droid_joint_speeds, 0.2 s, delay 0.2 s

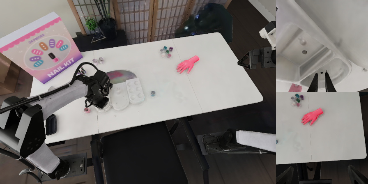R joints -14 76 100 -85 -6 -10, 269 -445 326, 49 0 -87, -2 -100 -1, 92. L joints -34 112 75 -54 0 4, 288 210 32, -1 1 -100, -60 -80 0, 11. Camera 14 39 724, 43 -6 -90, -14 -99 0

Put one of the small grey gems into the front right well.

[0.00, 0.00, 0.00, 0.00, 0.00, 0.00, 0.00, 0.00, 0.01, 0.00, 0.00, 0.02, 0.00, 0.90]
